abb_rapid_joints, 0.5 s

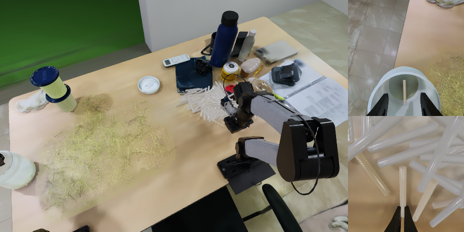R joints -19 59 24 -49 -2 -19, 138 -390 15, 12 0 -99, 0 -100 0, 7. L joints 20 76 55 -37 4 5, 322 454 141, 53 12 -84, 23 -97 1, 46. Camera -107 -8 742, 48 -21 -85, -42 -91 -1
T_ROB_R: MoveAbsJ [-19.3,58.7,23.9,-49.1,-2.3,-19.4], vmax, fine, tool0;
T_ROB_R: g_MoveTo 6.5;
T_ROB_L: MoveAbsJ [20.0,76.5,55.4,-36.6,3.8,5.1], vmax, fine, tool0;
T_ROB_L: g_MoveTo 45.5;

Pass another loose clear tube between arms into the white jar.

T_ROB_R: MoveAbsJ [-15.0,55.3,38.3,-67.5,-4.9,-14.9], vmax, fine, tool0;
T_ROB_R: g_MoveTo 0.0;
T_ROB_L: MoveAbsJ [9.8,73.3,65.1,-50.5,3.3,-3.6], vmax, fine, tool0;
T_ROB_L: g_MoveTo 45.8;
